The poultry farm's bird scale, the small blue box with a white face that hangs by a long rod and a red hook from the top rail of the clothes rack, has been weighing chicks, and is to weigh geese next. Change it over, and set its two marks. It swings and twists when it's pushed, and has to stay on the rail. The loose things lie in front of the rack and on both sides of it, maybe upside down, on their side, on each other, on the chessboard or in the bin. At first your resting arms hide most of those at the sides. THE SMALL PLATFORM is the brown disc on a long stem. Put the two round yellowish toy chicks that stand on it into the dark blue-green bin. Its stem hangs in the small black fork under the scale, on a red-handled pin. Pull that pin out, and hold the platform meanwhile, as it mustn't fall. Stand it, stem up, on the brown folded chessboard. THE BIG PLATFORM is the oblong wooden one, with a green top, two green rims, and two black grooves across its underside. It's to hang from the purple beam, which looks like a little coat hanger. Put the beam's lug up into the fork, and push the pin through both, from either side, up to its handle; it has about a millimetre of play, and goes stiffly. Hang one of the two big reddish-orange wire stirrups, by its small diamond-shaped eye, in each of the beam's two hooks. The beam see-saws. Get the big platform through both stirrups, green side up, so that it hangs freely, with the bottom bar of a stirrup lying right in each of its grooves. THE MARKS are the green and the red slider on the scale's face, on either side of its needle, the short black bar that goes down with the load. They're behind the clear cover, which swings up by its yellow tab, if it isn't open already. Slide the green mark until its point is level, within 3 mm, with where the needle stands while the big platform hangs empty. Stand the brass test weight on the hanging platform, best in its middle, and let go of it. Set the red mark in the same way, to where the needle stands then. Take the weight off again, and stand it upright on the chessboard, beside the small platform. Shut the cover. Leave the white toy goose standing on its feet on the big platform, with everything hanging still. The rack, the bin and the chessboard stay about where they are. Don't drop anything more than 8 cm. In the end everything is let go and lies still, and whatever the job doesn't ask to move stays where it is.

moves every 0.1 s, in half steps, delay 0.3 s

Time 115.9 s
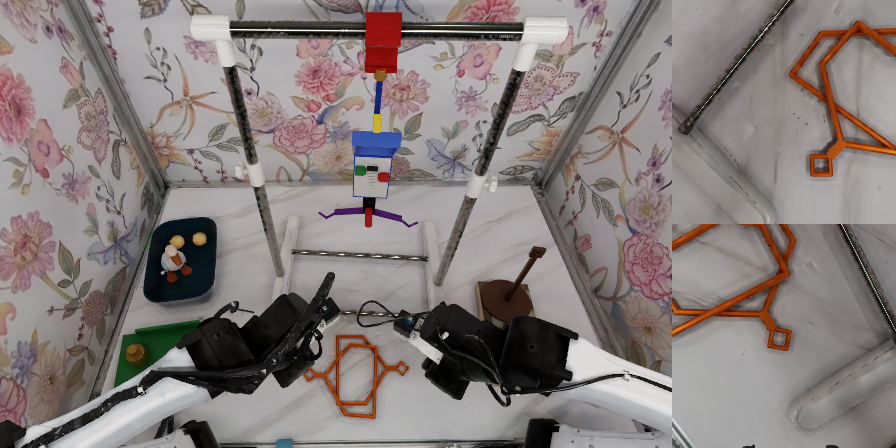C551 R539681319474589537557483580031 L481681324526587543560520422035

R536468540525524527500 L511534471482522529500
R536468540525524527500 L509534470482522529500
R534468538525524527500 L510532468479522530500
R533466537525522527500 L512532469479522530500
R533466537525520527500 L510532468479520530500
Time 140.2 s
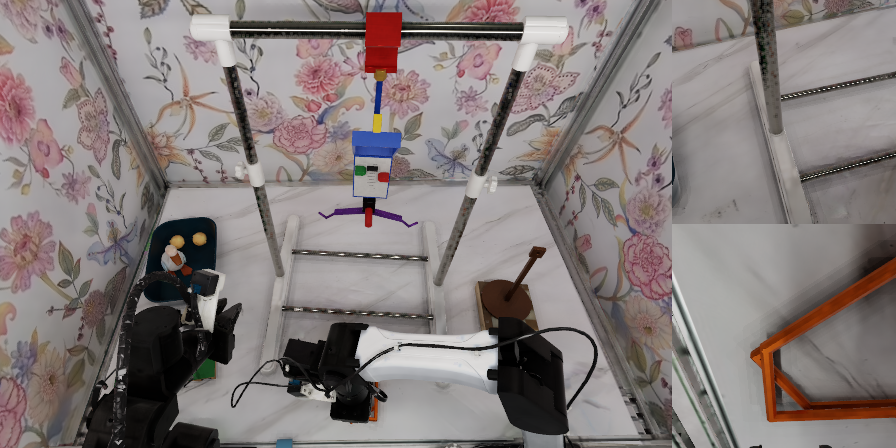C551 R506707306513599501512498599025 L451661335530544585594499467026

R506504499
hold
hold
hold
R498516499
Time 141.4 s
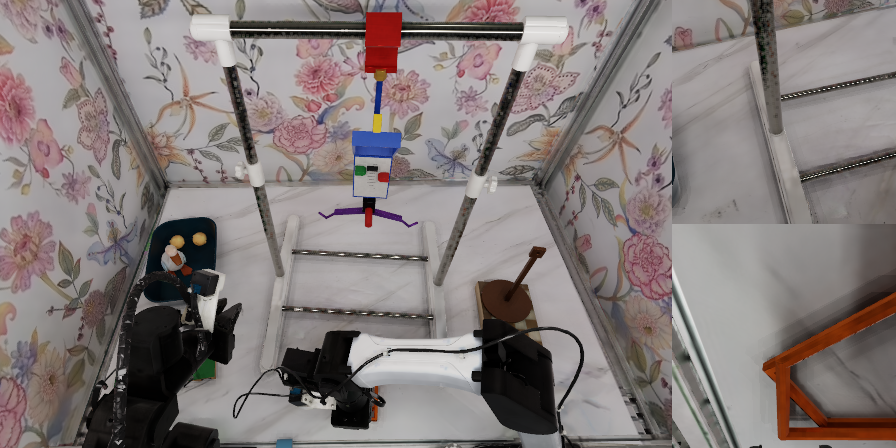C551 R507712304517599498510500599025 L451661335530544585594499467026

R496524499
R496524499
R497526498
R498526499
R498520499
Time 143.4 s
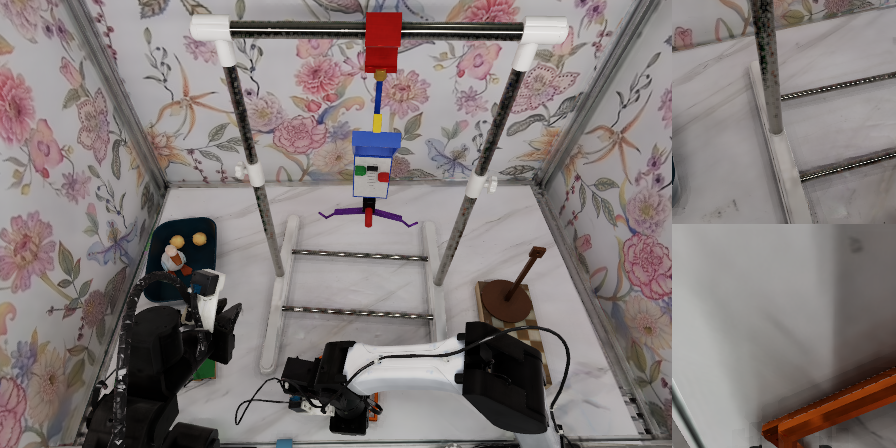C551 R506720304515599499510500599025 L451661335530544585594499467026

hold
hold
R500500500502498501475
R500500500502498501475
R500500500502498501490
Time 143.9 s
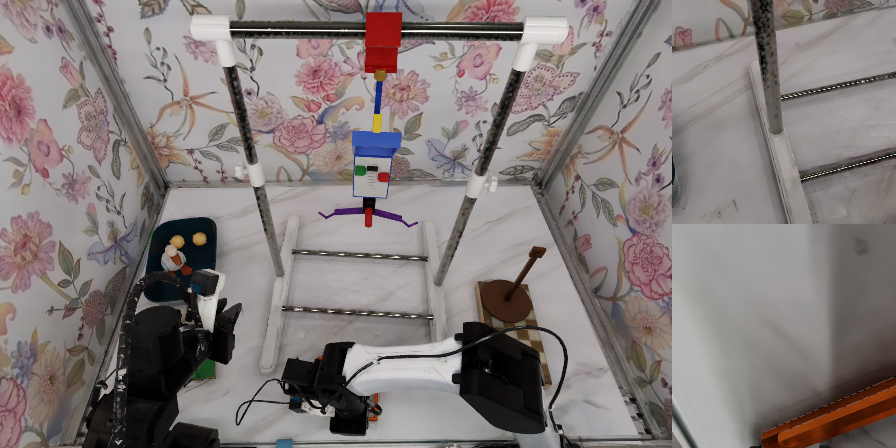C551 R507721303516599499511500599025 L451661335530544585594499467026

R500500503502500501495
R500500503502500501495
R500500503502500501495
hold
hold
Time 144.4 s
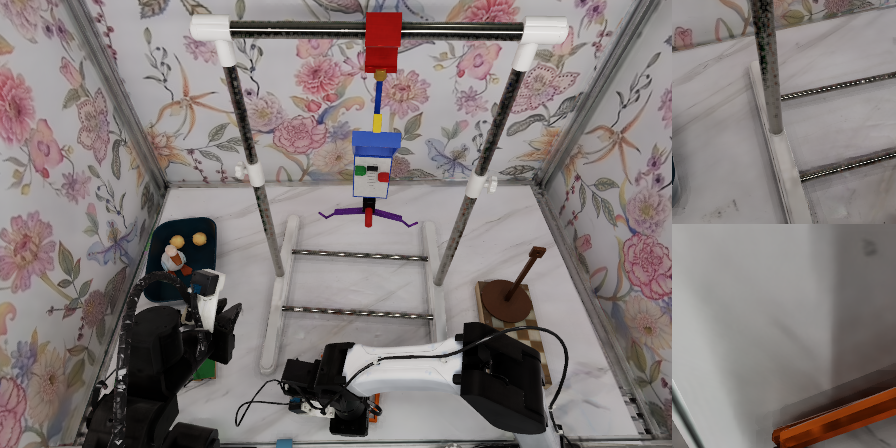C551 R506721303515599498510500599006 L451661335530544585594499467026

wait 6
R500486503
R500470503
R500452503
R500432503
R497418505
R494412505
R497428505
R500446503
R502462504
R499466504
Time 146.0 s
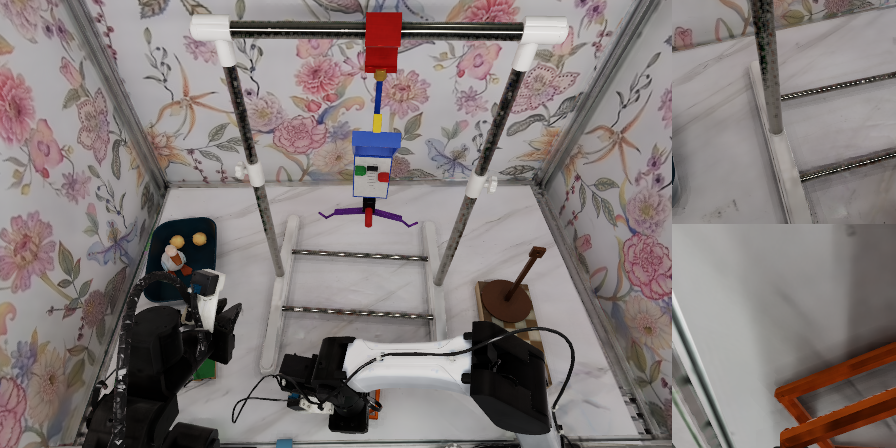C551 R506715303517599498510501599006 L451661335530544585594499467026

R497466505
R494466505503500507495
R494470505503500507495
R495478504
R499490502
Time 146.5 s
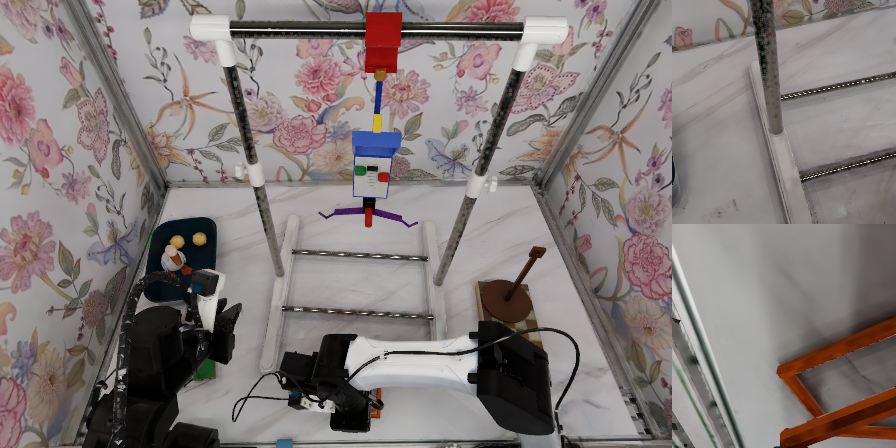C551 R507712303518598498510501599006 L451661335530544585594499467026

hold
hold
R499504502
R499504502
R499504502
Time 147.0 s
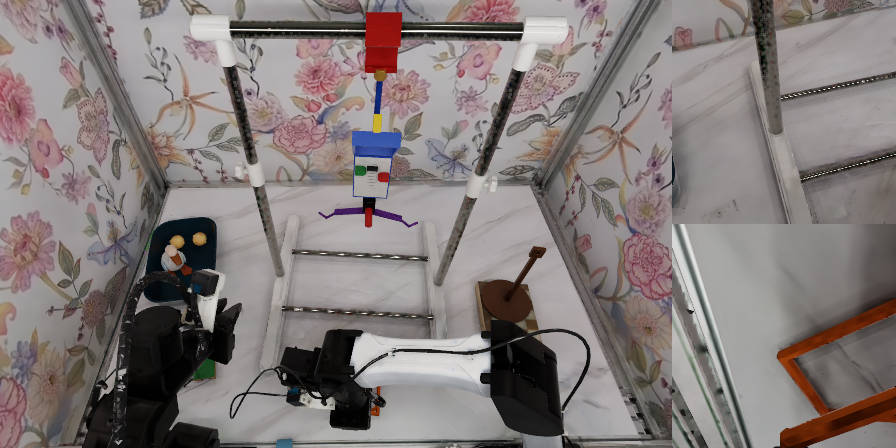C551 R507708303515599498510500599006 L451661335530544585594499467026

R499504502
R499504502
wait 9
R496498509500500507495 L505494513503506500500
R490494518500498514495 L511486527503514500500
R485488526501498523495 L517478539503524500500
R483480532503498531495 L524468546506530499500
R479470534504498537495 L532458544511538498500
R472468534503498541495 L536454542514540498500
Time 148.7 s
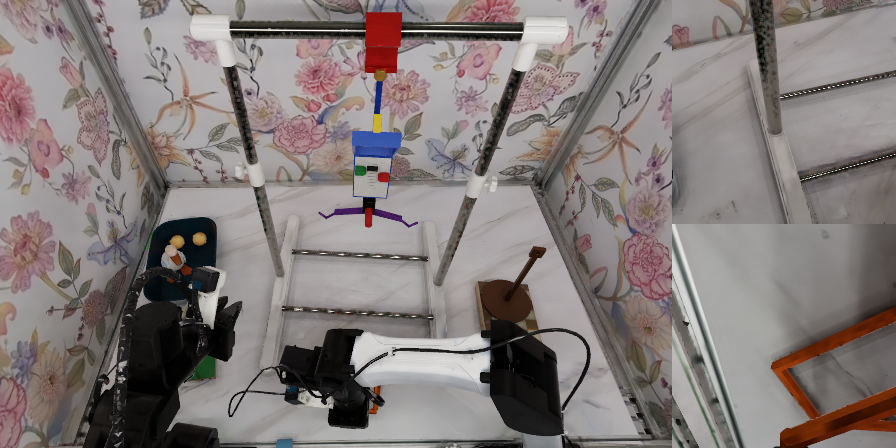C551 R505709304513599499510500600006 L452662336531545584594498466026

R468470532501496540495 L536454540514540498495
R468474532501496540495 L536454540514540498495
R468474529503496538495 L534454538514540498500
R467474526501496540495 L531456539514538498500
R465470526501494540495 L531458539514538498500
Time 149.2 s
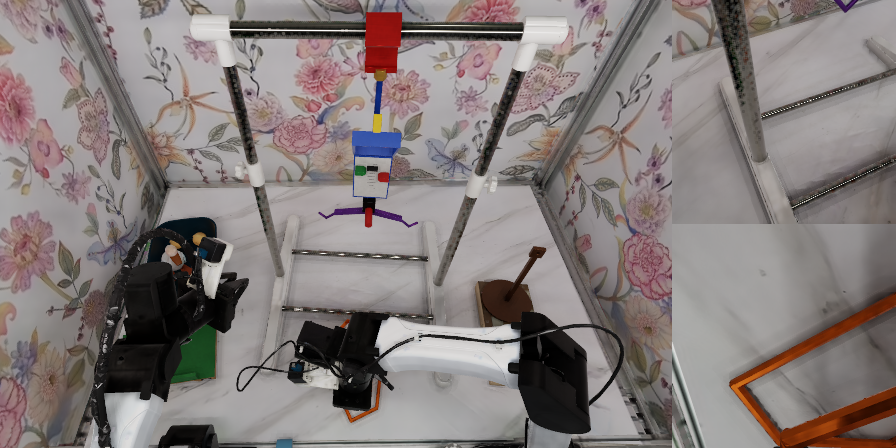C551 R503706312494600502511498599006 L455658347545546576587496451023

R463468528502494543495 L530460538511538498500
R461466531504494544495 L529458535512538496495
R461466531504494544495 L526458535512538496495
R458462532504494547495 L528466534509536497500
R458462532504494547495 L527468531507536497500
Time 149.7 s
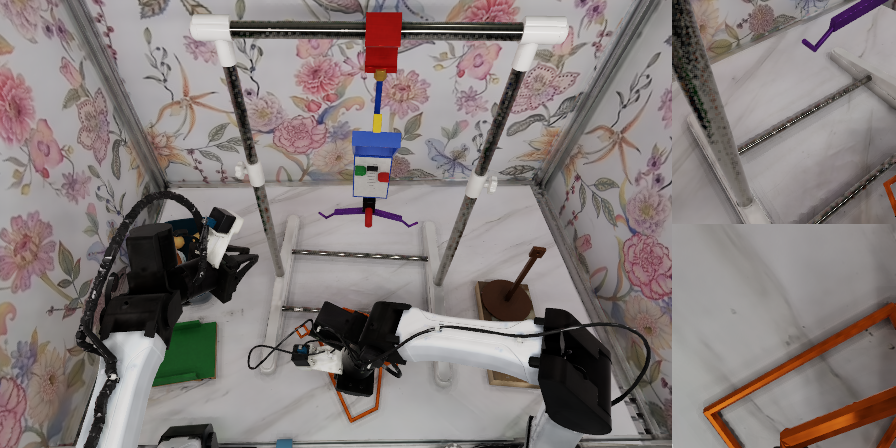C551 R500704318476597504512499599006 L459653357560544567576495435021

R458460529504494547495 L528472527505536496500
R455458530507494546495 L526476523502534497500
R455456530507492546495 L520486506501526496500
R457454531507492546495 L515494493500518497500
R458450532507494549495 L510500482498512496500
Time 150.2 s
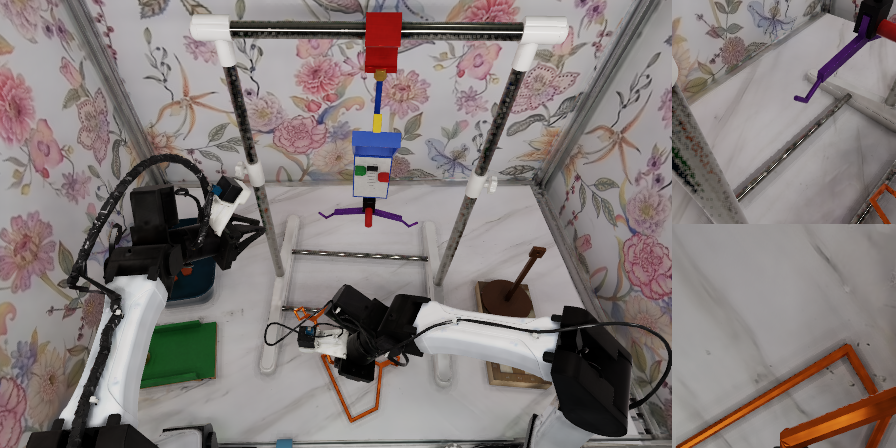C551 R497702324458591505513500599006 L463647368572540556562499422018

R457448534509494550495 L509500484498510496500
R456444532508492552495 L506498487498508496500
R453442533509492553495 L505498489498506496500
R456440532511492551495 L504498491498504496500
R457442531511492551495 L502500494
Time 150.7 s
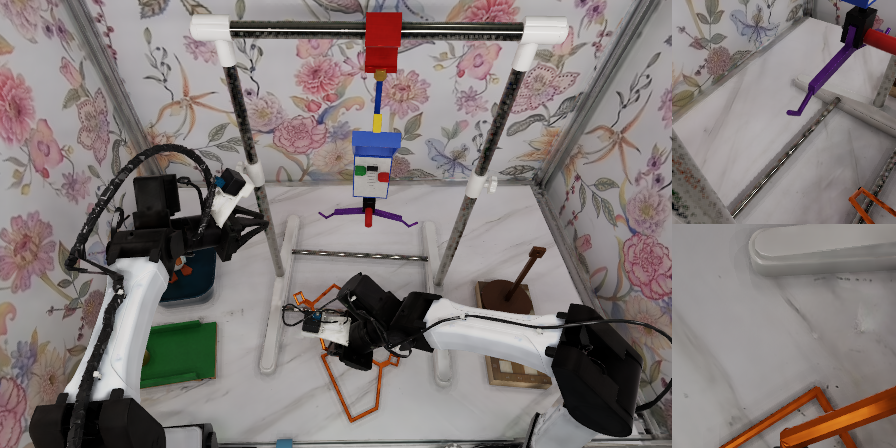C551 R493700330442581507513501599006 L464646369576540551556499417018

R457440531511492551495
R458442532509492550495
R461446531508494547495
R461452531508494547495
R464458531506494548495
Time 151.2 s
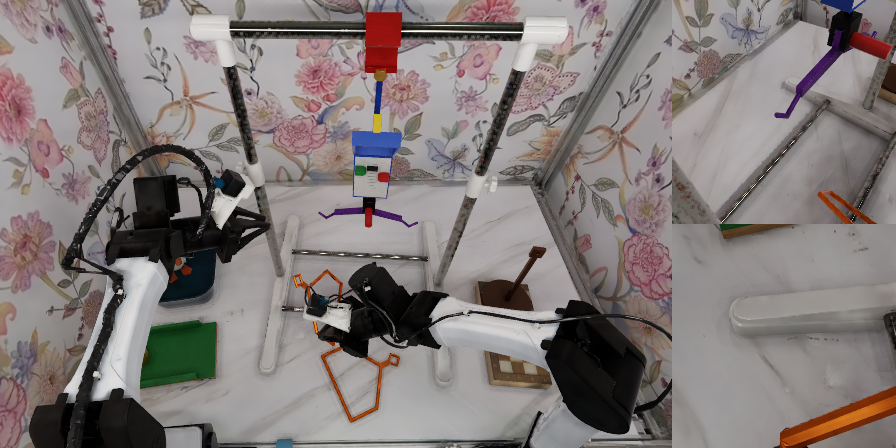C551 R489695336426566509512501599006 L465645368578539549554498416018

R464456531506494548495
R466452532507494549495
R466446532509494550495
R468446529510492548495
R471446528508492547495
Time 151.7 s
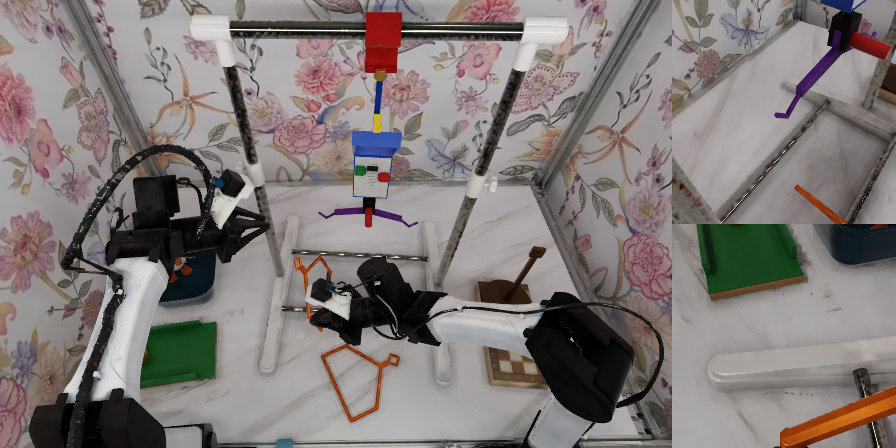C551 R484692343414549511513501599006 L465645368578539549554498416018

R475444526511494547495
R476444527511494547495
R476440527513494548495
R478440528513494548495
R478436531512494550495
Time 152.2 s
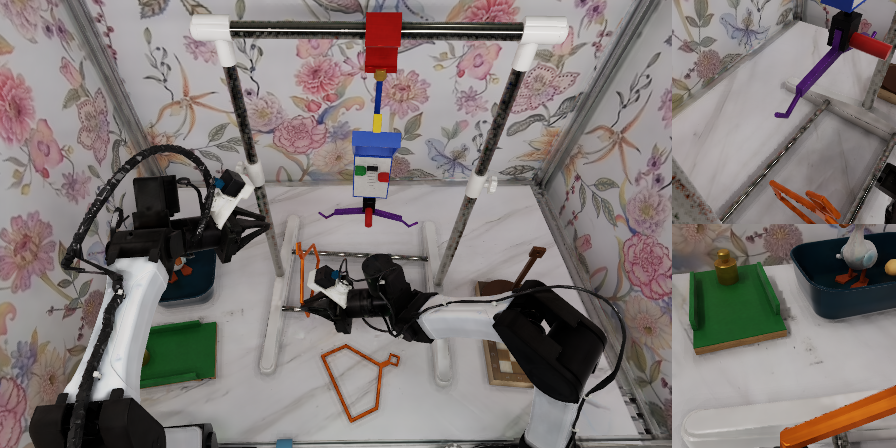C551 R479689350405530511513502599007 L465645368578539549554498416018

R476426534515494552495
R480420540516494550495
R487422537517494546495
R494430530515496537495
R500440524514496529494
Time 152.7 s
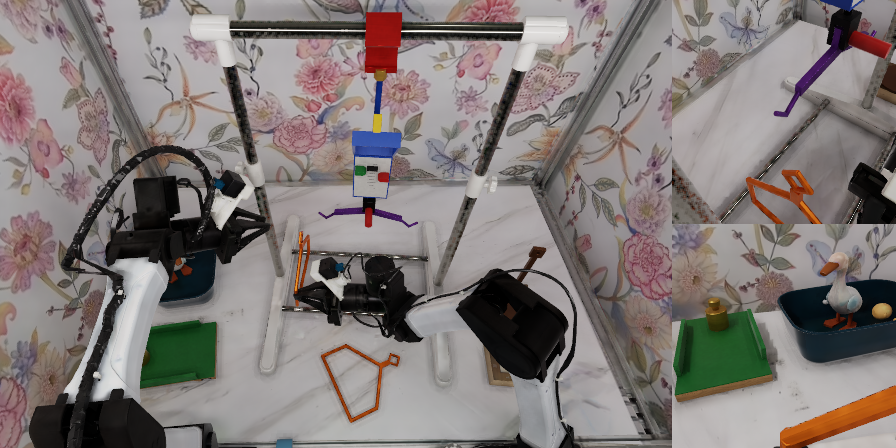C551 R475688356401511512513504599007 L465645368578539549554497416018

R503452519512494521494
R505460518511494515494
R507468517511496512494
R507474515509496511494
R505478513508496510494
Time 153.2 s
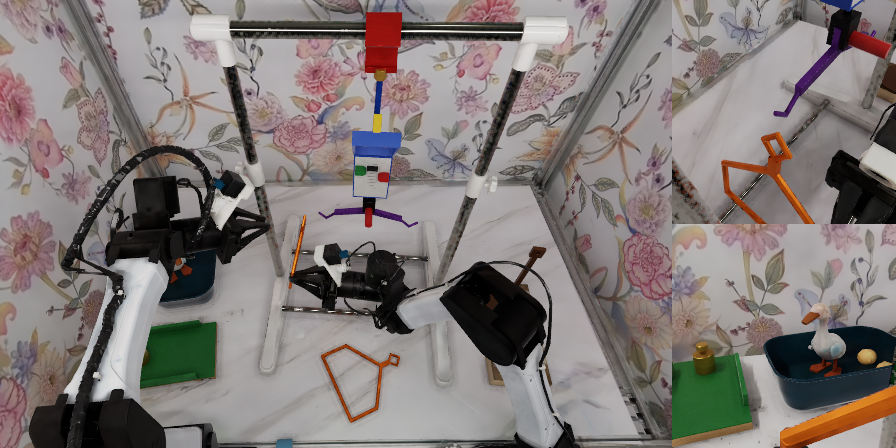C551 R473683362401497512512503599007 L465645368578539549554497416018

R504478515508496510494
R503476509508496510494
R502476504509496508494
R503478500509496508494
R503478500509496508494
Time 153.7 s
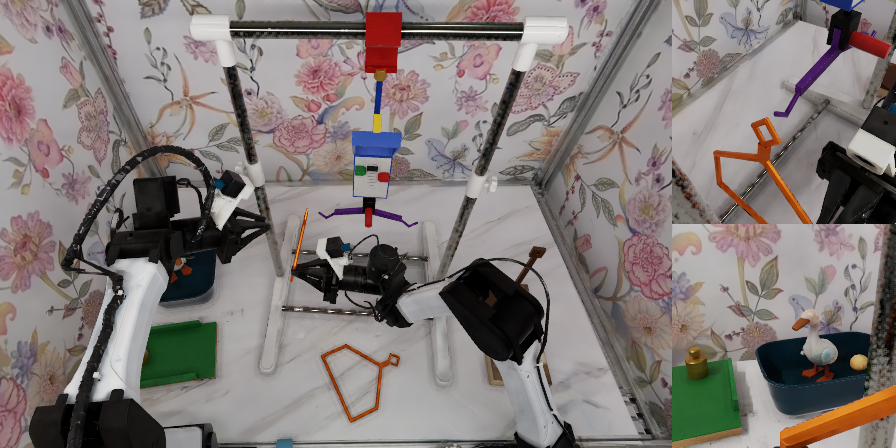C551 R474681366401495512512503599007 L465645368578539549554498416018

R503478500509496508494
R503478500509496508494
R503480500507498507494
R503486500505498506494
R501492498
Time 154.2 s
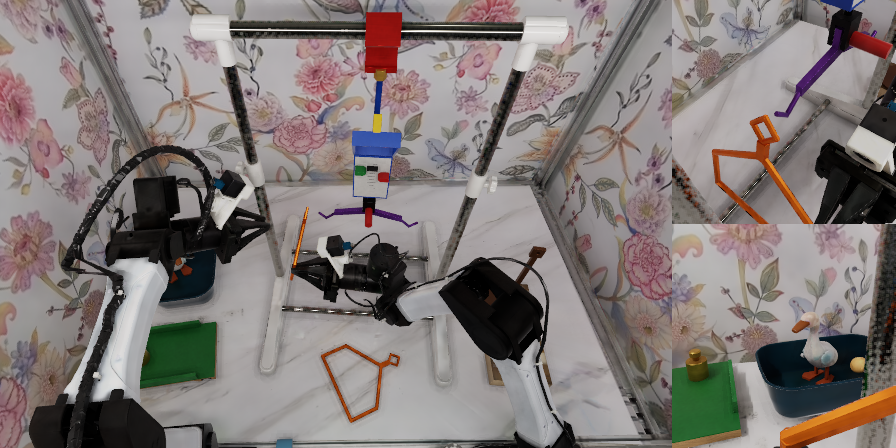C551 R474681366401494511511502599007 L465645368578539549554498416018

hold
hold
hold
hold
hold
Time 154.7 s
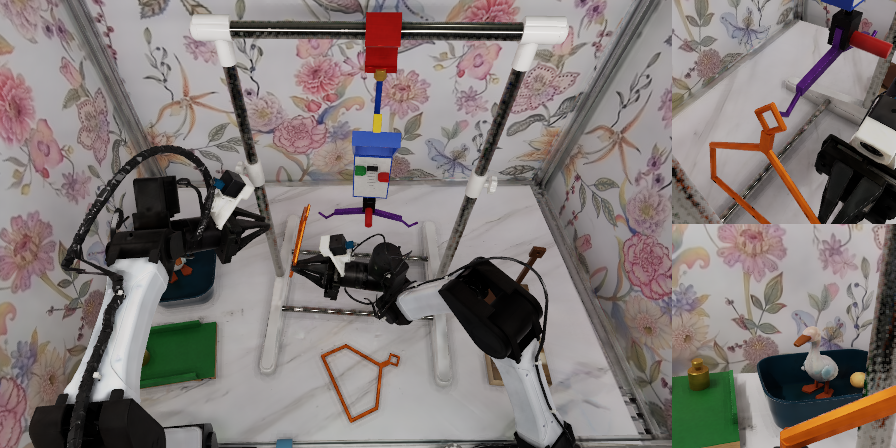C551 R474678366401490509510499600007 L465645368578539549554498416018

R505506506
R510508507
R513508509
R513508509
R514508507
R514510505
R509508501
R506506499
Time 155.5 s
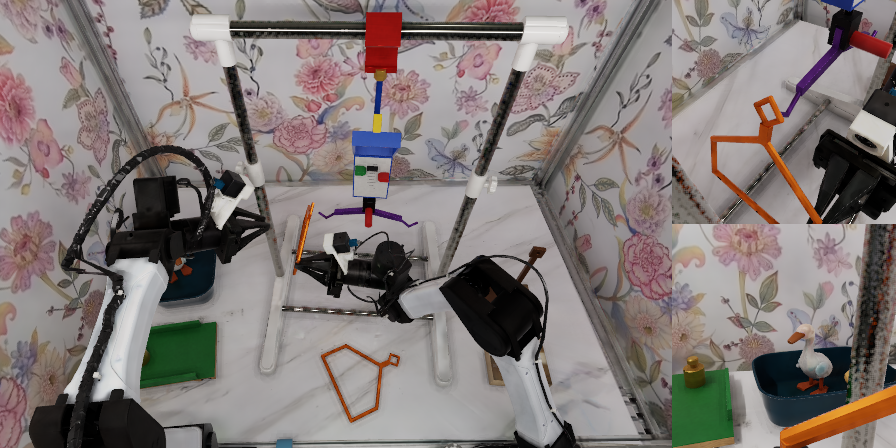C551 R476679368401490510510500599007 L465645368578539549554498416018

R502506494
R501508496
R501508496
R501508496
R502506497
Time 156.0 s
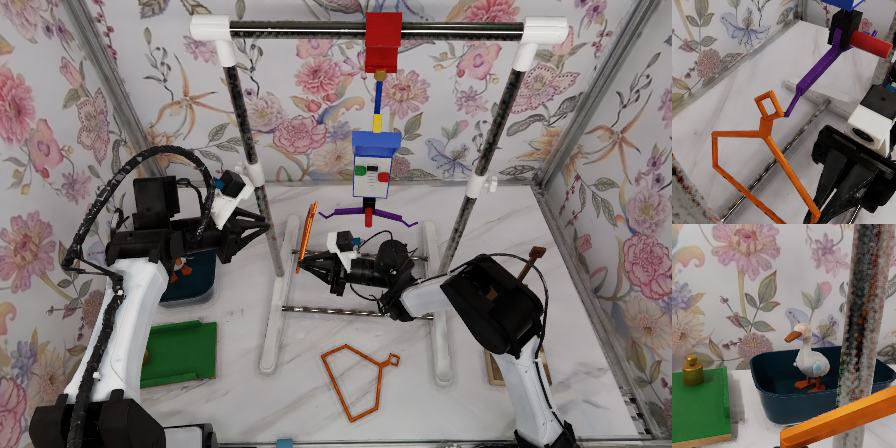C551 R477679369401490510510499600007 L465645368578539549554498416018

R502506497
R502506497
R502506497
R501504498
hold
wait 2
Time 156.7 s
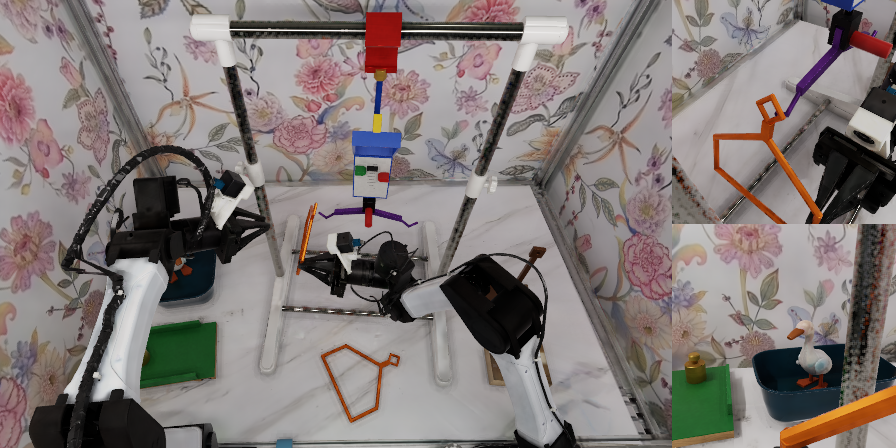C551 R477680369401490509509499600007 L465645368578539549554498416018

R504504498
R509508497
R512510496
R513510499
R512508501
R512510501
R513512499
R513514499
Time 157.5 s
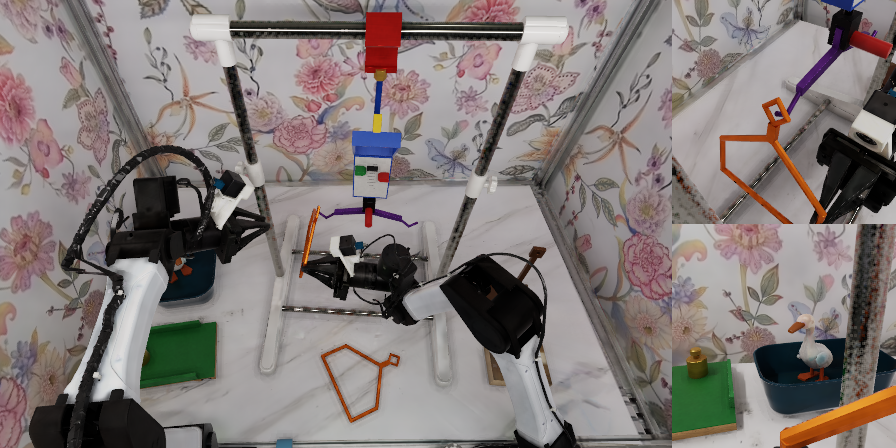C551 R479682368401490510510500600007 L465645368578539549554498416018

R513514499
R512514501
R513520499501500498494
R513526502500500497494
R524528500499502487494
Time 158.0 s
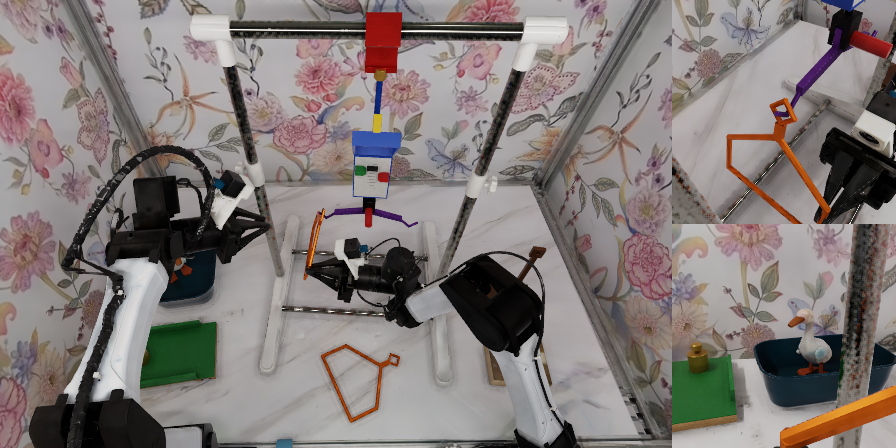C551 R481684368401490510510500600007 L465645368578539549554498416018

R534528500499504480494
R537524499499504473494
R534504500503502475494
R526492498506500480494
R519498497504500483494
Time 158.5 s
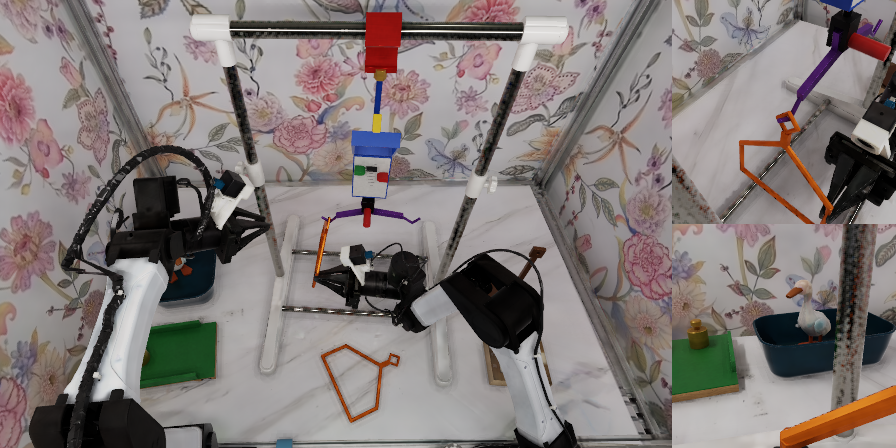C551 R485691368401496511511503599007 L465645368578539549554498416018

R518504495503500485494
R518502495503498485494
R519498497503498485494
R519496497502500487494
R517498493502500487494
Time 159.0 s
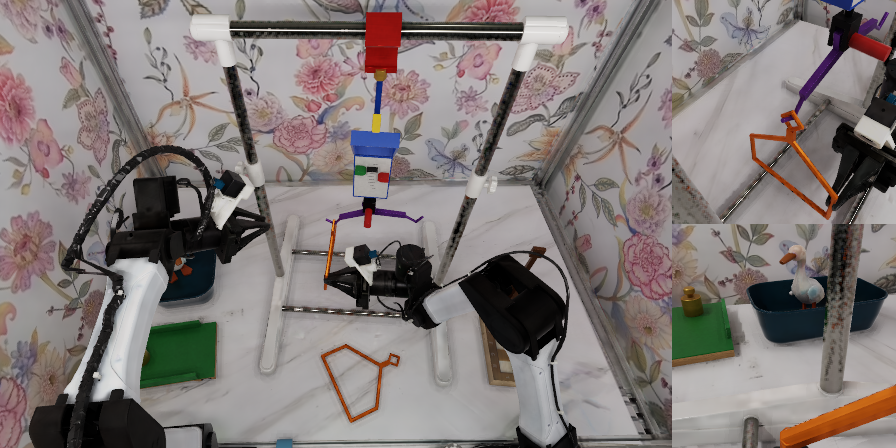C551 R491694368401509513513502599007 L465645368578539549554498416018

R512496494501498491494
R506494495502498494494
R505494496
R502490497
R502490497
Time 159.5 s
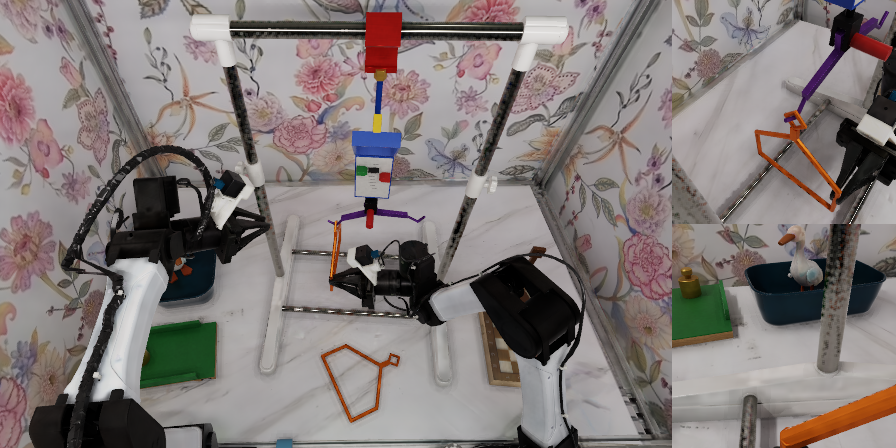C551 R493695368402515513514501599007 L465645368578539549554498416018

R502490497
R502490497
R502490497
R501494498
R500496500
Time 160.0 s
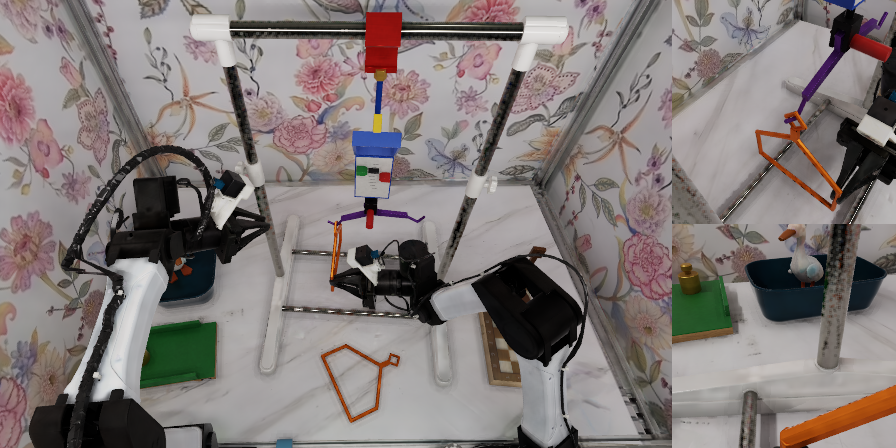C551 R494695367402516513513501599007 L465645368578539549554498416018

hold
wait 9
R500498500500500500520
R500498500500500500520
R500498500500500500516
hold
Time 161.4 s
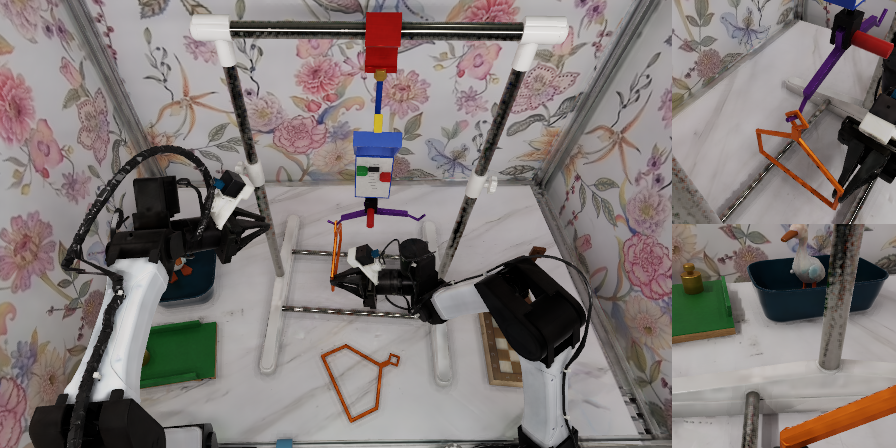C551 R494694367402517513513500599008 L465645368578539549554498416018

hold
hold
L510510490497502508500
L518522478493502514500
L528534466488502521500
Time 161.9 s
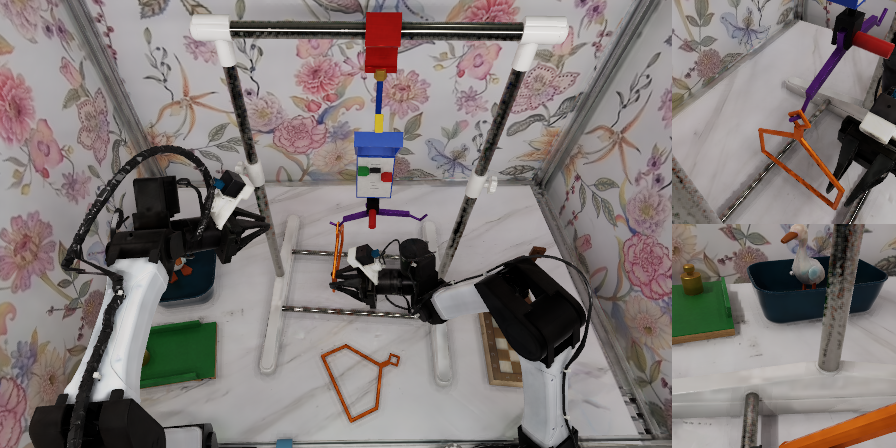C551 R494694367402516513513500599025 L465645368578539549554498416018

L535540456487504525500
L533544452485504529500
L528552453484502530500
L526556455483502532500
L525558454483500532500
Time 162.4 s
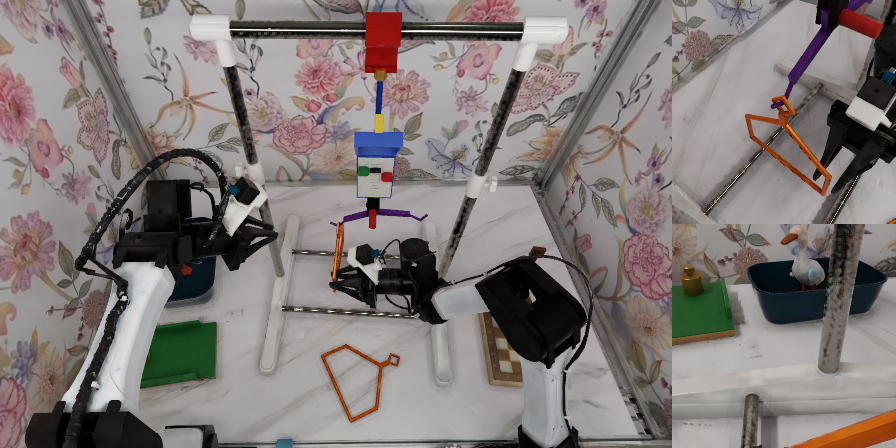C551 R494693367402516513513500599025 L469648364575547547553498415018

L525556454483500532500
L522556454483500532500
L521554456483498532500
L521554456481498531500
L519554455481496531500
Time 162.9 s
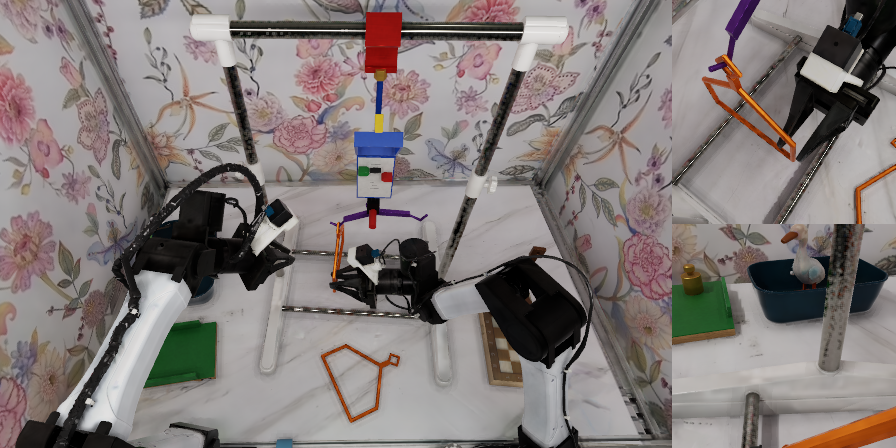C551 R494694367402517513513500599025 L476656355567563540550501414018

L518552457481496531500
L518554457481496531500
L517554458481496531500
L519556459480494532500
L517560461480494532500
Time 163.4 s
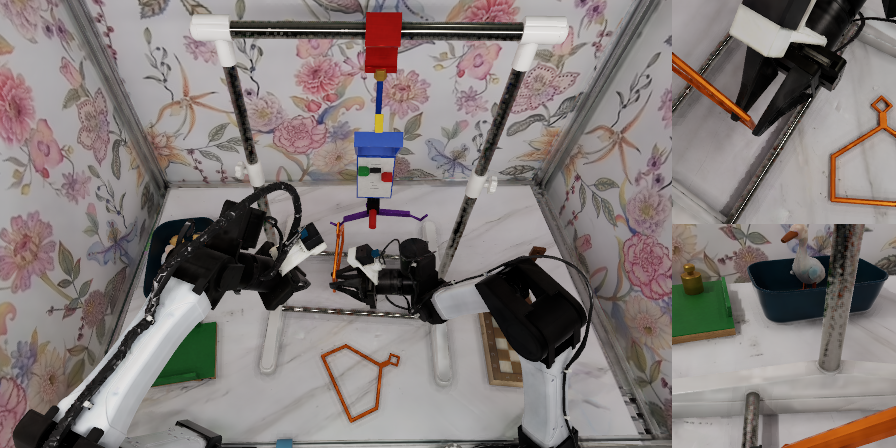C551 R494694367402517513513500599025 L483664347556576532548502412018

L517558461482494533504
L516554463482494533500
L517552461482496533500
L518548464483496535500
L520540465486496531500
